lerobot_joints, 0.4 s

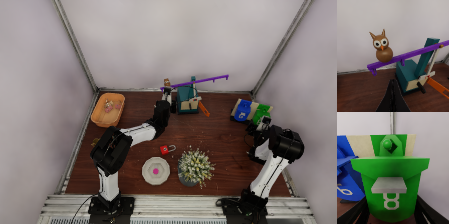R joints -25 121 33 81 -6 0, 431 -482 69, 94 -32 -14, -32 -95 0, 70. L joints -35 106 65 36 -25 -2, 483 49 227, 98 -17 -10, -18 -98 -1, 0. Camera -147 63 894, 62 -1 -79, 0 -100 2
{"right_j1.pos": -24.5, "right_j2.pos": 120.7, "right_j3.pos": 33.0, "right_j4.pos": 80.6, "right_j5.pos": -6.1, "right_j6.pos": 0.4, "right_grip.pos": 75, "left_j1.pos": -34.9, "left_j2.pos": 106.4, "left_j3.pos": 65.2, "left_j4.pos": 35.8, "left_j5.pos": -24.7, "left_j6.pos": -1.6, "left_grip.pos": 0}

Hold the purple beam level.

{"right_j1.pos": -24.7, "right_j2.pos": 120.6, "right_j3.pos": 33.1, "right_j4.pos": 79.7, "right_j5.pos": -6.8, "right_j6.pos": 0.3, "right_grip.pos": 64, "left_j1.pos": -34.9, "left_j2.pos": 106.4, "left_j3.pos": 65.2, "left_j4.pos": 35.8, "left_j5.pos": -24.7, "left_j6.pos": -1.6, "left_grip.pos": 0}
